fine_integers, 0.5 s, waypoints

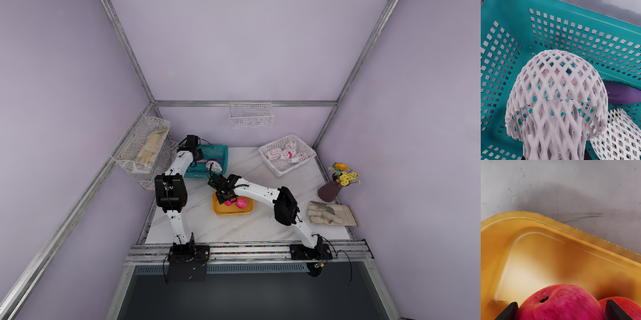R 269 124 85, 28 10 -95, 44 -90 3, 70. L 514 338 152, 56 19 -81, 33 -95 1, 29. Camera -127 54 891, 64 -1 -77, -1 -100 0
26930,12397,8455,-29923,-6947,-4672,7028,51444,33810,15218,-28604,-4851,-9337,2866

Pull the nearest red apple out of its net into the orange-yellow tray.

26127,13496,5693,-29697,-7311,-4468,5942,51395,34487,10930,-28602,-5100,-8802,1830
